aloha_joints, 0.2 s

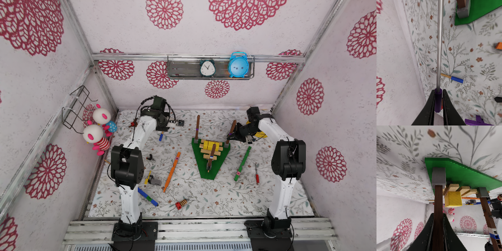R joints 2 125 102 -58 -41 106, 446 -176 107, 11 66 -75, -99 16 0, 15. L joints -13 119 106 -47 6 85, 507 177 158, 48 -20 -85, -85 14 -51, 15. Camera -93 83 909, 62 -3 -79, -2 -100 2
[-0.219, 2.074, 1.854, -0.815, 0.099, 1.490, 0.17, 0.042, 2.176, 1.780, -1.008, -0.722, 1.852, 0.16]

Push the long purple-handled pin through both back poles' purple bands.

[-0.215, 2.076, 1.860, -0.814, 0.079, 1.489, 0.15, 0.069, 2.184, 1.775, -1.010, -0.771, 1.840, 0.00]
